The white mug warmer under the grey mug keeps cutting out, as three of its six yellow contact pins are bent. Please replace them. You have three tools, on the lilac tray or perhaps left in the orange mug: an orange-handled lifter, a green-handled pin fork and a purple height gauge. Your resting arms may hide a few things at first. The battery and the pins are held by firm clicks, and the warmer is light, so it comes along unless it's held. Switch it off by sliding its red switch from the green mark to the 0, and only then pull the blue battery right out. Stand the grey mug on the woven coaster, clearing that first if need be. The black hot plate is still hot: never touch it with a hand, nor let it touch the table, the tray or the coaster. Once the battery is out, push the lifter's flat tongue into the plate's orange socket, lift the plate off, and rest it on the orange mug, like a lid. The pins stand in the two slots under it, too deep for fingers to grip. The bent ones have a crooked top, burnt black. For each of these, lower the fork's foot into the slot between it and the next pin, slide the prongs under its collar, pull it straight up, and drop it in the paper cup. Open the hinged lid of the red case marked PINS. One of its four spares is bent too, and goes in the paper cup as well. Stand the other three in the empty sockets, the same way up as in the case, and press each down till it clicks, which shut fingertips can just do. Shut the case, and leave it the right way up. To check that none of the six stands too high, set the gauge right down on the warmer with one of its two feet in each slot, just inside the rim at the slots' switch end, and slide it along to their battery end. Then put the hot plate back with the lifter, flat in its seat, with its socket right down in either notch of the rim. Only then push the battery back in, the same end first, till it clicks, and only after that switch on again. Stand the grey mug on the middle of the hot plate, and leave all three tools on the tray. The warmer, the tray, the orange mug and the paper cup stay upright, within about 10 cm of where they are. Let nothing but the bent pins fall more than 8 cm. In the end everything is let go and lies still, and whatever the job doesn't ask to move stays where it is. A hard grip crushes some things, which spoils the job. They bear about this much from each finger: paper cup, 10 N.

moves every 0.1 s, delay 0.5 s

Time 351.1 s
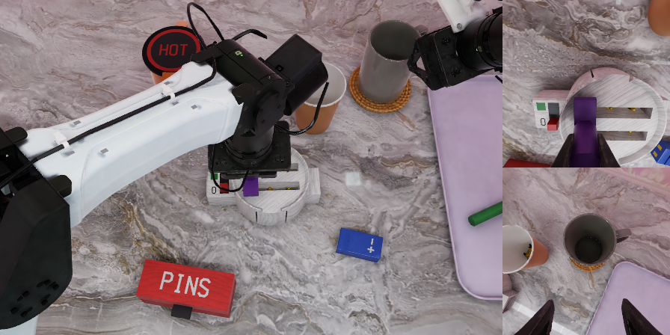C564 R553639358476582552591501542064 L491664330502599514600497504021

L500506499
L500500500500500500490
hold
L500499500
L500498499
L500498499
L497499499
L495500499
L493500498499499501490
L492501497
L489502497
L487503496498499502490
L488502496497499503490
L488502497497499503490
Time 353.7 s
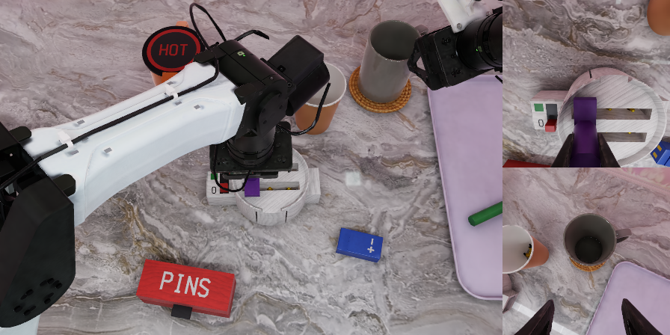C564 R553639358476582552591501542064 L492664330502599513600498503021

L525500500500499494490
L523500500500499495490
L521500499500499495490
L523499500500500495490
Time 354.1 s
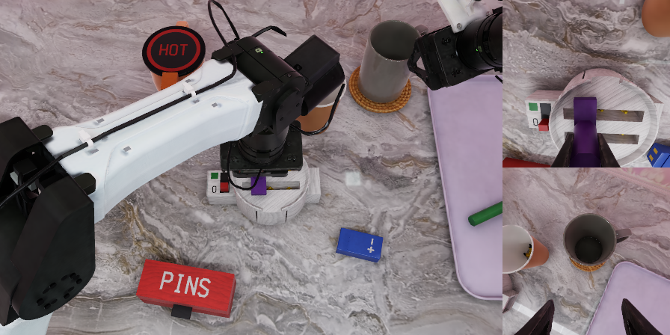C564 R553639358476582552591501542064 L495664330499599514600500504021

L521499500500500495490
L520499500500500495490
L519499499499499495490
L521499499500499495490
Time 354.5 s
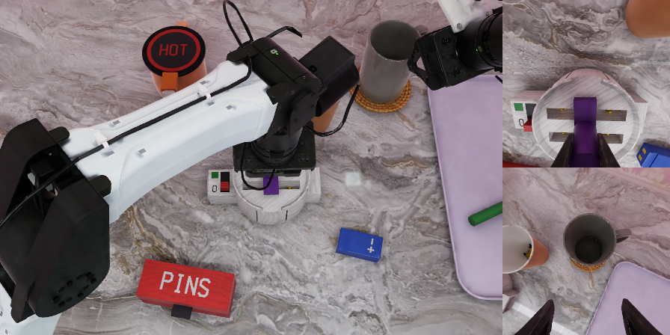C564 R553639358476582552591501542064 L499664330500599514600499504021

L521499499500500495490
L518499499500500495490
L515499499500500496490
L513499499499500496490
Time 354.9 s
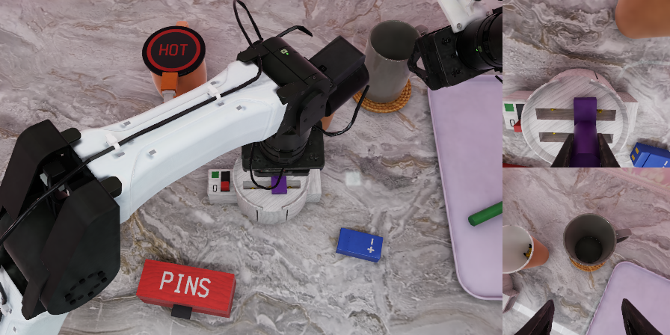C564 R553639358476582552591501542064 L502664331501599514600498503021

L513499499499499496490
L513499498500500496490
L512499499500500496490
L511499499500500496490
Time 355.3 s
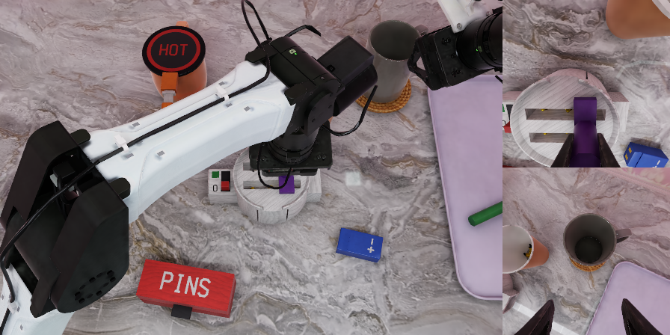C564 R553639358476582552591501542064 L504664331502599514600497503021

L508499499
L505499499
L505499499
L504499499
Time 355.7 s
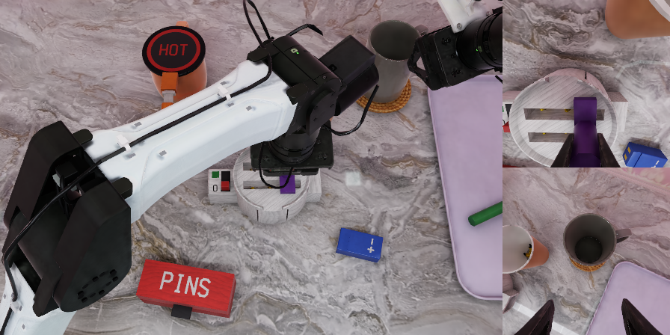C564 R553639358476582552591501542064 L505664331503599514600497503021

L504499500
L503499500
L503499500
hold
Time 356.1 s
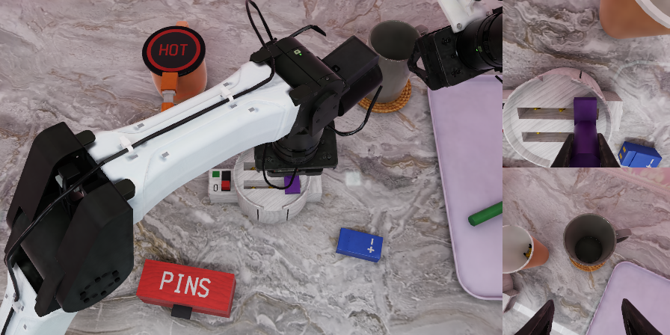C564 R553639358476582552591501542064 L506664331504599514600496504021

hold
hold
hold
L498496500
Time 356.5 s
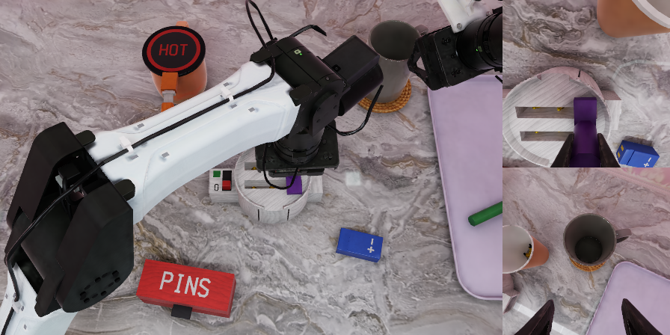C564 R553639358476582552591501542064 L507664330505599514600494504021

L495492500
L495486500
L495480499
L494473499
L490468499501499501490
L484464498502499501490
L480461496503498501490
L493467491502497497490
L509471487503496493490
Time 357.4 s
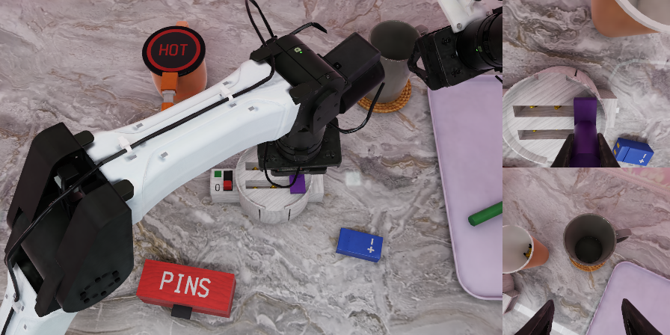C564 R553639358476582552591501542064 L509662330508599513600491503021

L520478485502495490490
L528485484502494489490
L529488486501493488490
L529492489501492488490
